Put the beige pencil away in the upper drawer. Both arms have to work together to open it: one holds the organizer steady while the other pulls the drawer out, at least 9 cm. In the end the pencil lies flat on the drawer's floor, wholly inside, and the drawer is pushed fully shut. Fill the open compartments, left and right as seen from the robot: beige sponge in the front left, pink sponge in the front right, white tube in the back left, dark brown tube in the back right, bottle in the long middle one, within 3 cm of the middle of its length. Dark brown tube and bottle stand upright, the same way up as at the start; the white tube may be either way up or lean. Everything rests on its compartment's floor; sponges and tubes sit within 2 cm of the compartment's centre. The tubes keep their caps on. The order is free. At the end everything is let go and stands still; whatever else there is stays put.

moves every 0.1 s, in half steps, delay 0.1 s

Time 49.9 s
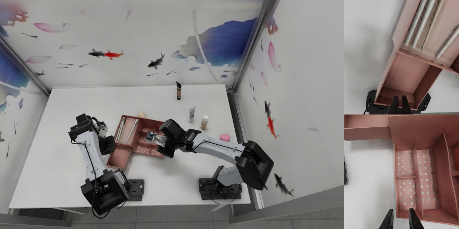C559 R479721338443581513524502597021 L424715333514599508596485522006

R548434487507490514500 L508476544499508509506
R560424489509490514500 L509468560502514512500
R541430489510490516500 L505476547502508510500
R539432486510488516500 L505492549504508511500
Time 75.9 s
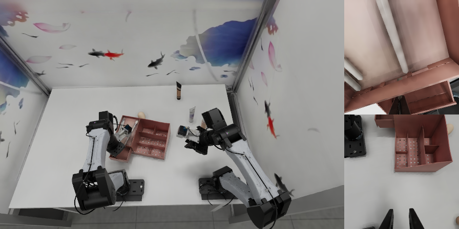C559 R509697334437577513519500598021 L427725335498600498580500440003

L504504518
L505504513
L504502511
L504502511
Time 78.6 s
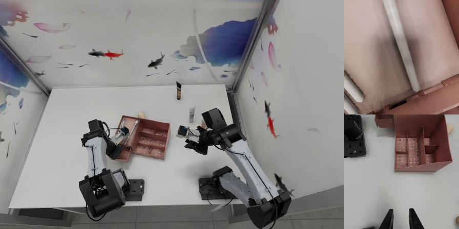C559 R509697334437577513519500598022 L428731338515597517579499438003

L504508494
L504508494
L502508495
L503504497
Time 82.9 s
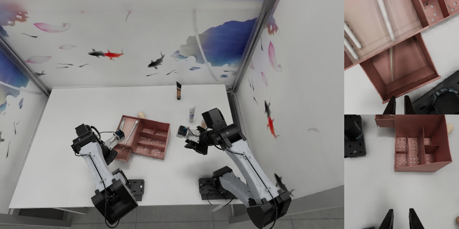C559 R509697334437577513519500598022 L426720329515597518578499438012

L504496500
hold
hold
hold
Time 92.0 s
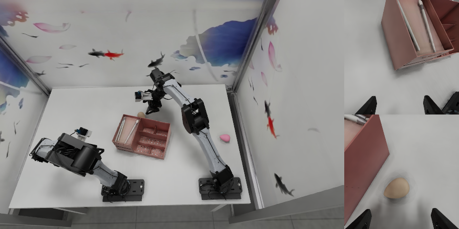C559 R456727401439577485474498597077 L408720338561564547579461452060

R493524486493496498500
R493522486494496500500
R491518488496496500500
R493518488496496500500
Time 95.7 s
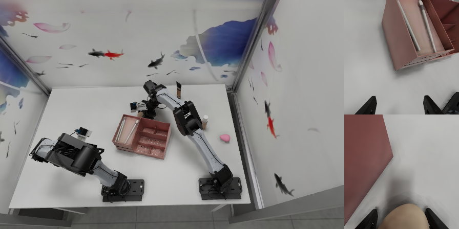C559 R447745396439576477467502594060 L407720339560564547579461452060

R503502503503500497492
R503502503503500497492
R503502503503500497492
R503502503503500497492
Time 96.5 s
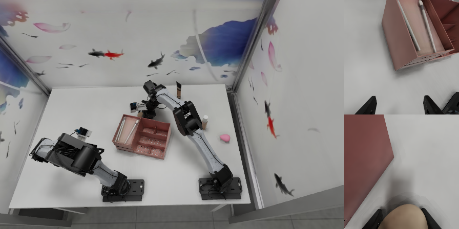C559 R447745395439576477467502594050 L407720339560564547579461452060

R503500503
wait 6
R503476501
R501452502
R501420502503500503500
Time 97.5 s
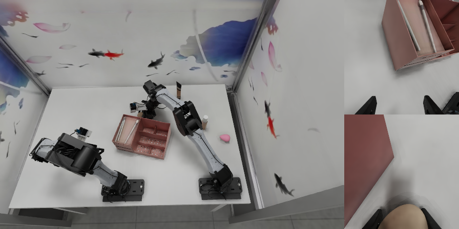C559 R447745396440577478467502594050 L407720339560564547579461452060

R497390503507500508500
R493354498511500519500
R489314498517498528500
R484332497515498529500
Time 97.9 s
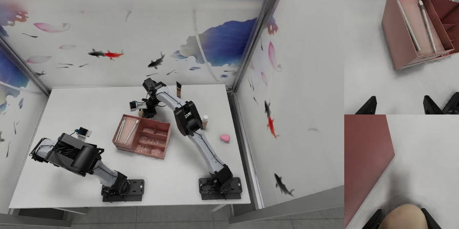C559 R449739396443579480468500595050 L407720339560564547579461452060

R484326497517498530500
R485334493515496531500
R490330472520488527500
R490352472518488525500
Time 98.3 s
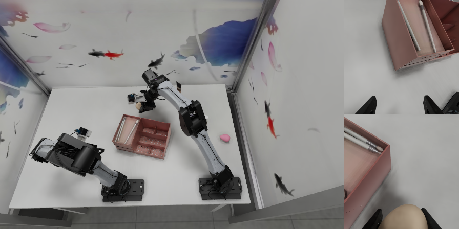C559 R448721397437577488468488594050 L407720339560564547579461452060

R491340459523482523500
R496364437527474516500
R502388414530464506500
R498414426523470504500
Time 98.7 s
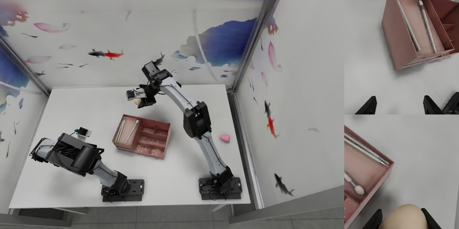C559 R449705393434575493462475589050 L407720339560564547579461452060

R505434421522468501500
R513452421522466496500
R519462408524462489500
R515454401530460489500
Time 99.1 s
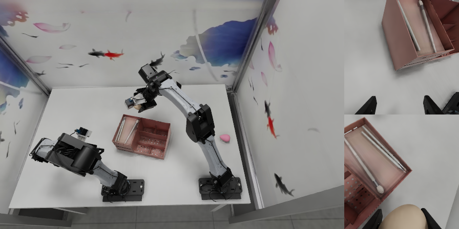C559 R451701383441580492447469579050 L407720339560564547579461452060

R512450400533458490500
R515452403533460490500
R515458407530460489500
R516464409529462487500
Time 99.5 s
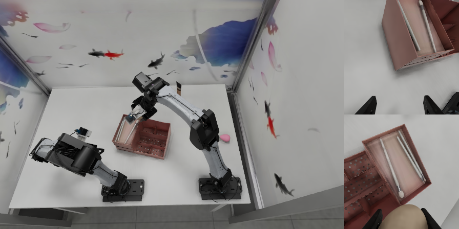C559 R453700368452587493429465561050 L407720339560564547579461452060

R515476407529462485500
R517484406529462485500
R517504419527466488500
R516520432524470491500
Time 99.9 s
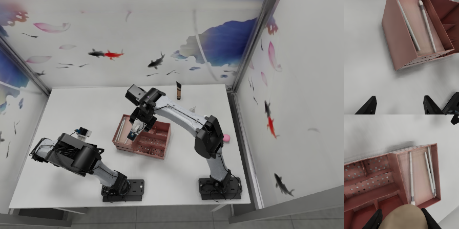C559 R456701354464593498414468539050 L407720339560564547579461452060

R509520454521476499500
R497528475515484505500
R489534487510490511500
R486540490507494514500
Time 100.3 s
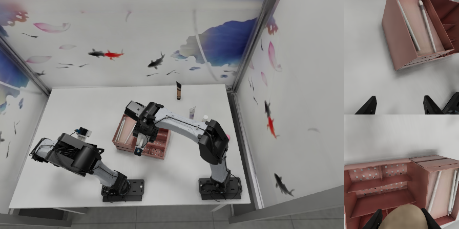C559 R461712346474597502407474526050 L407720339560564547579461452060

R479522490504496518500
R472508493503496520500
R469496497504496522500
R470498494501496521500
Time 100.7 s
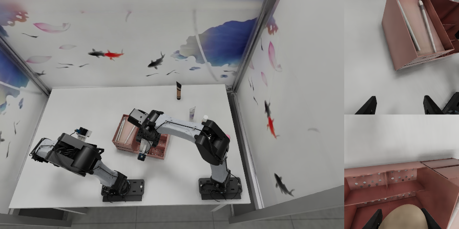C559 R462722346475597504406475524050 L407720339560564547579461452060

R476498492500496517500
R474492493500498517500
R476490492497498516500
R477490489497498514500
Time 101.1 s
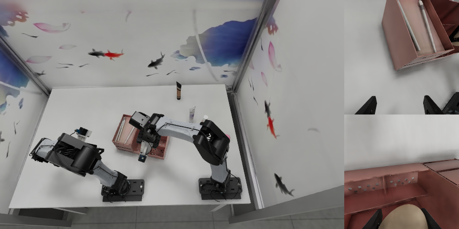C559 R462727346473596506407473523050 L407720339560564547579461452060

R479490489497498514500
R479494489496498512500
R481496488496498512500
R481490488496498512500
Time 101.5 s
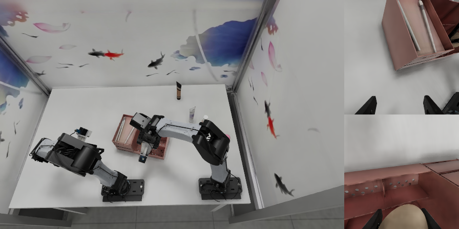C559 R461729347472596507407471523050 L407720339560564547579461452060

R481488488495498510500
R481482488495498510500
R481480488493498511500
R480482486493498511500
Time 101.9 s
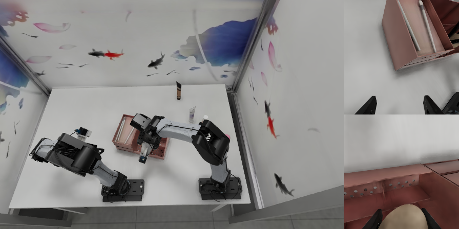C559 R461730347471596507407471523050 L407720339560564547579461452060

R482482485493498511500
R482482485493496509500
R485482488495498508500
R489484493496498508500
R491484499
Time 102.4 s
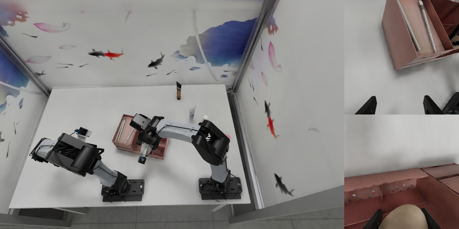C559 R460729345469595504408469522050 L407720339560564547579461452060

R492486501
R495486504
R497490503
R501496502
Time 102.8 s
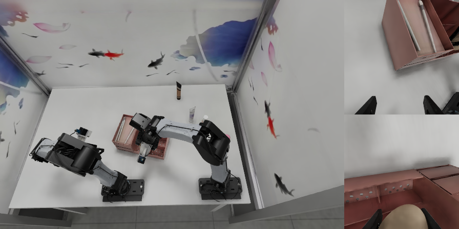C559 R459728345467594503408467522050 L407720339560564547579461452060

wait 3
R492520503501502497500
R486536503
R486538503
R487552505
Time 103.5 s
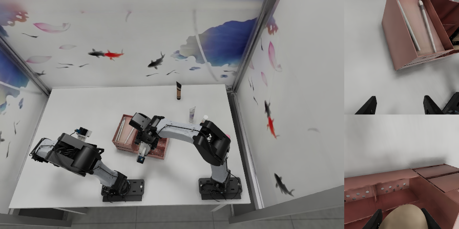C559 R457727345465594504409465522050 L407720339560564547579461452060

R491560503500504494500
R495560504499504492500
R498560501499504492500
R503560501498502490500
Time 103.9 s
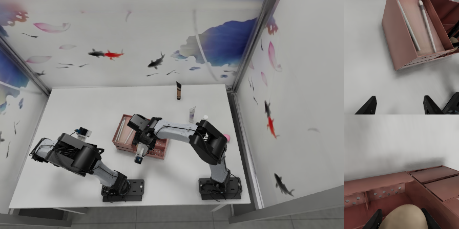C559 R454730346463593505410463522050 L407720339560564547579461452060

R506560500498502490500
R510556498498502488500
R510554498498502490500
R510556498498502490500
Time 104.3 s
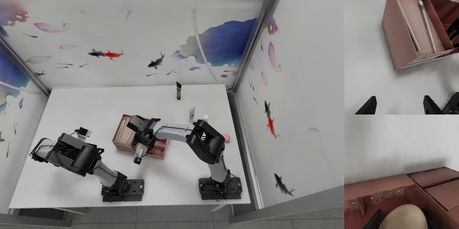C559 R453732346463593505410463522050 L407720339560564547579461452060

R510560498498502488500
R513558495498502488500
R514552497498502488500
R514544497498502490500
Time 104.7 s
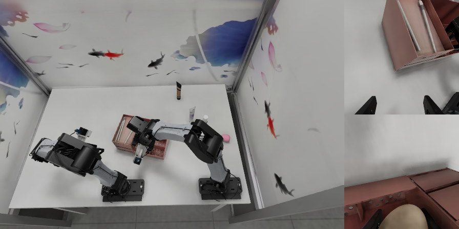C559 R452735346463593505410463523050 L407720339560564547579461452060

R514542497498502490500
R514542497498502490500
R514542497498502490514
R514536497498502490511
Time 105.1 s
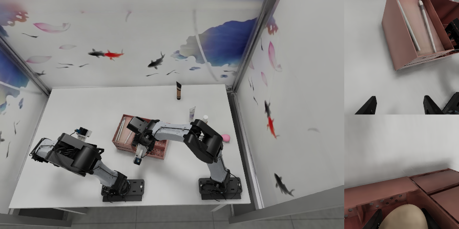C559 R453736346464593505410464523052 L407720339560564547579461452060

R509522497499500492506
R502506499
hold
hold
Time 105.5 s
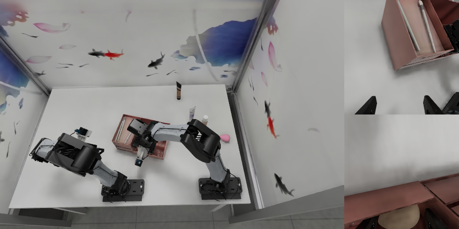C559 R454740346468594505408467523061 L407720339560564547579461452060

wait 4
R498488501
R494478502
R499454503
R503438501
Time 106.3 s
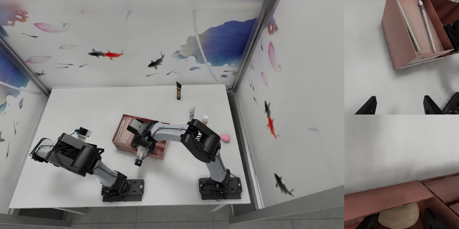C559 R454739346468595505408468524061 L407720339560564547579461452060

R524416502498502501500
R541394506498506501500
R554390525494514502495
R559402544491520503495
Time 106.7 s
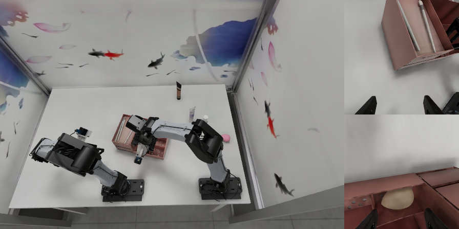C559 R456730346470595504408470525060 L407720339560564547579461452060

R566424552485524499495
R554452531486518497500
R553450521485516499493
R554448521483518500494
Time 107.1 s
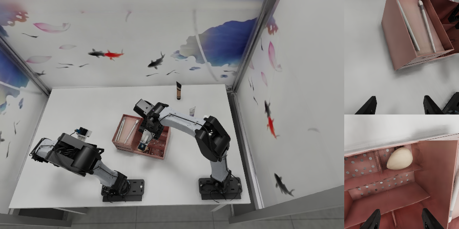C559 R465721356472596505412472538053 L407720339560564547579461452060

R562436530482522502500
R551442528485520506500
R554444521485520506495
R560444512482520504495
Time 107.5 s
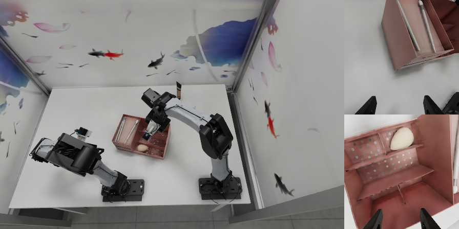C559 R473715363473596502417475549048 L407720339560564547579461452060

R566434516481524505500
R552440513485520506500
R556448513483522506495
R562458511481526505495
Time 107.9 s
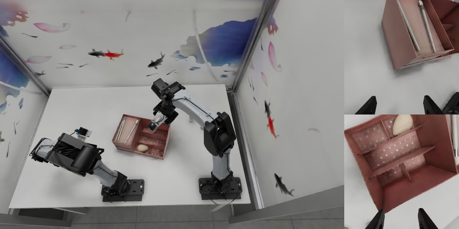C559 R482709369473596499423479560043 L407720339560564547579461452060

R565458514479528506500
R572464527477532508500
R570474528476532509500
R561486522475528507500
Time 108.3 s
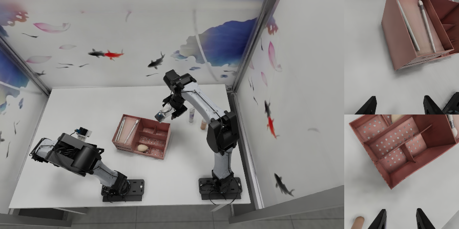C559 R493704375471596497434482572040 L407720339560564547579461452060

R560500525473530508500
R558504525474530510500
R555504527476530511500
R560504529479530512500
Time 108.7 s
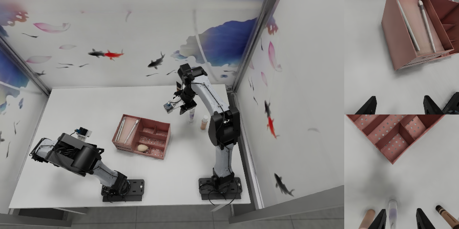C559 R504704382468595493447489584040 L407720339560564547579461452060

R559504527480530514500
R555504522480528514500
R535500513483520513500
R525498506485516512500
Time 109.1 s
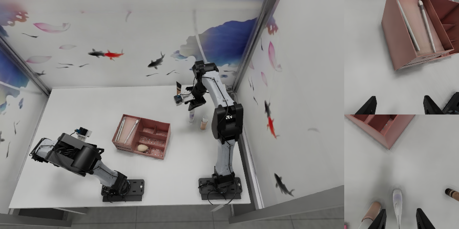C559 R515707389464593491461494592040 L407720339560564547579461452060

R522494501487516511500
R524494502488516513500
R525496504489516510500
R520496503489514510500
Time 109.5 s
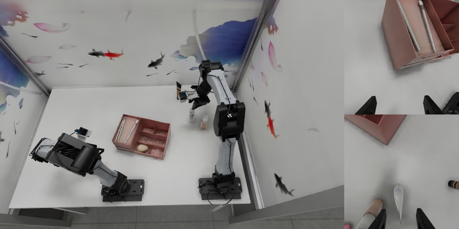C559 R520707391461592491468496595040 L407720339560564547579461452060

R513496500491510510500
R510494498491510510500
R509494497491510510500
R512494498491510510500
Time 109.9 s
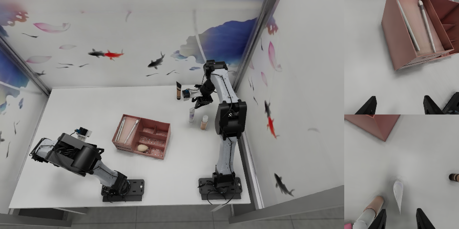C559 R523708393459591491473497596040 L407720339560564547579461452060

R509494497491508510500
R503494497493506509500
R498492494493504509500
R495492491495504508500
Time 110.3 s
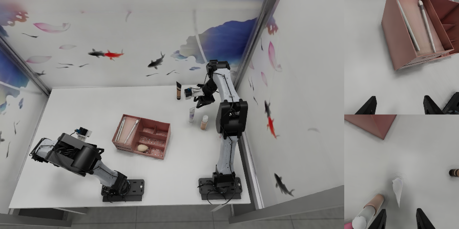C559 R525709394458590491476499597040 L407720339560564547579461452060

R495492491494502507500
R497492491494502507500
R497492491494504507500
R497494492496502506500
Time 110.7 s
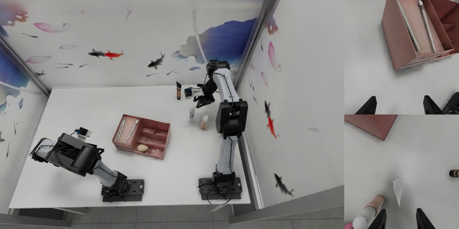C559 R525708393457590490476499597040 L407720339560564547579461452060

R498496494497502503500
R499498496
hold
hold
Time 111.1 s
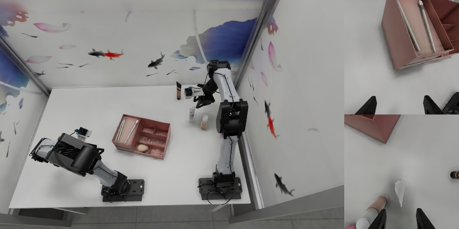C559 R524708393455589489477500597040 L407720339560564547579461452060

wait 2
R497508497500506500500
R492516495500510500500
R486528492500516500500
R483524495506518500500
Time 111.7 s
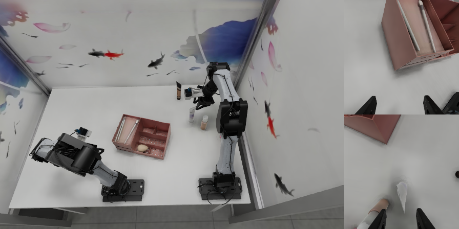C559 R524711391455588486480505598040 L407720339560564547579461452060

R484506504513514501500
R480498509516510503500
R481498513516506503500
R481504507513504501500
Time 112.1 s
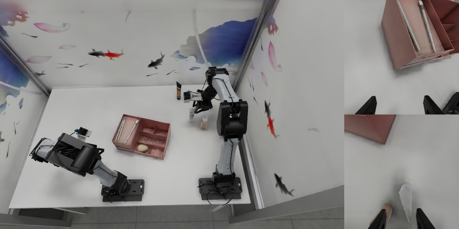C559 R523716390455588489488506599040 L407720339560564547579461452060

R485500506511502500500
R487496505513502500500
R488494507513500501500
R487498505511500500500
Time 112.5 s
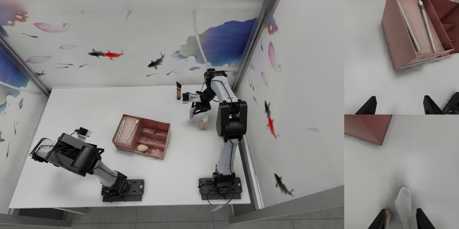C559 R522718390454588490490506599040 L407720339560564547579461452060

R487500505511498500500
R487498505511498500500
R491496503511498500500
R492490503511498500500
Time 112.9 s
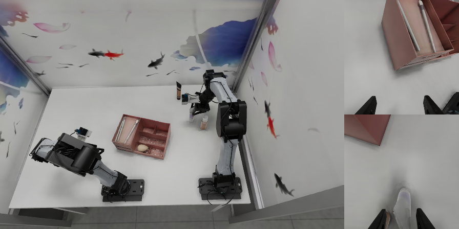C559 R521720390454588491490505599040 L407720339560564547579461452060

R492488503509498501500
R492486503509498501500
R492486503509498501495
R494486500509498501495
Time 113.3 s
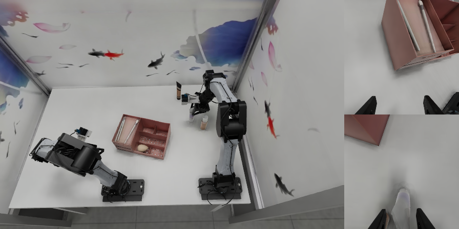C559 R521720390454589492490504599039 L407720339560564547579461452060

R496490501506498500492
R498496501503498501492
R501502502500500500492
R501502502500500500492
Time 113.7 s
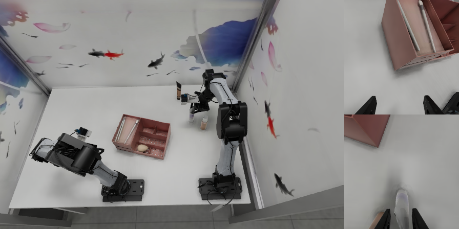C559 R520718390454589495490500599028 L407720339560564547579461452060

R501502502500500500492
R500502500500500500492
R500502500500500500492
R500502500500500500492
